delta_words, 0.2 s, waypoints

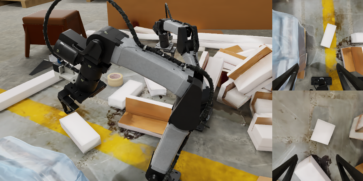R 198 546 1286, 21 93 31, 89 -5 -46, 93. L -177 374 518, -41 87 26, 51 -2 86, 93. Camera 684, 0 54 84, 100 0 0

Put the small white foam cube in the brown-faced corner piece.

R right 42 down 42 away 39 tipaway 4 cw 17 tipright 2
